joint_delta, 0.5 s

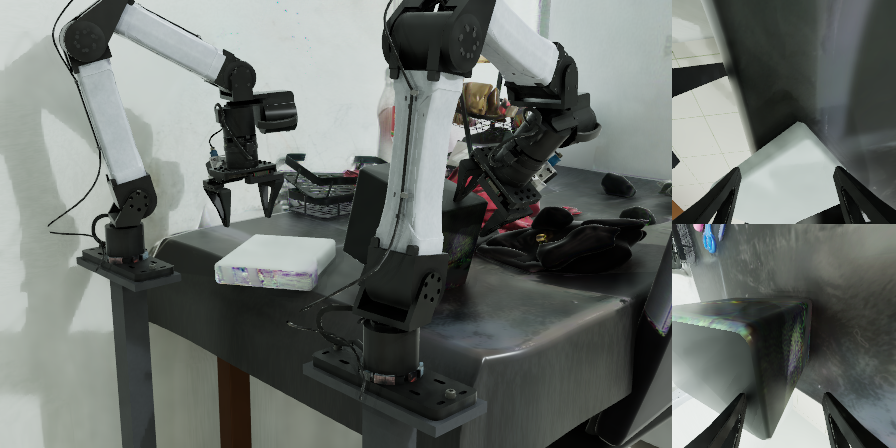R joints 5 99 74 -61 -40 7, 314 -174 135, 0 65 -76, -2 -76 -65, 65. L joints -18 76 48 -59 1 -102, 203 242 77, 5 -3 -100, 99 -12 6, 82. Camera -608 -892 401, 65 72 -24, 74 -67 0

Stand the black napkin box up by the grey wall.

R353577380588286317499 L408357469563456614473
